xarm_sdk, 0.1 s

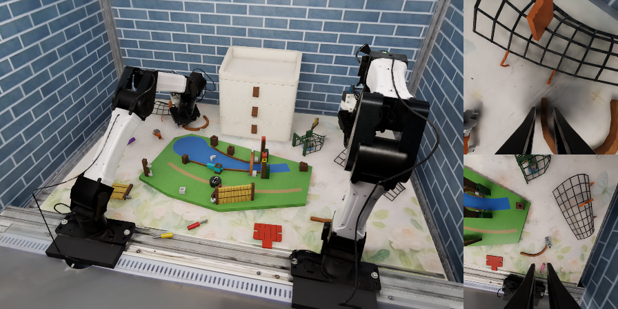R 268 -327 208, 24 7 -97, 25 -97 -1, 17. L 558 251 14, 38 32 -87, 65 -76 0, 27. Camera -467 -153 704, 77 15 -62, 20 -98 0
right.set_servo_cartesian([268.0, -326.7, 208.2, -179.6, -14.6, 14.1])
right.set_gripper_position(160)
left.set_servo_cartesian([558.4, 251.3, 14.2, 179.8, -29.7, 40.8])
left.set_gripper_position(250)

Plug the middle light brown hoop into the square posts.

right.set_servo_cartesian([268.2, -326.4, 208.3, -179.5, -14.7, 14.1])
right.set_gripper_position(150)
left.set_servo_cartesian([559.2, 251.6, 16.2, 179.6, -29.9, 40.7])
left.set_gripper_position(248)
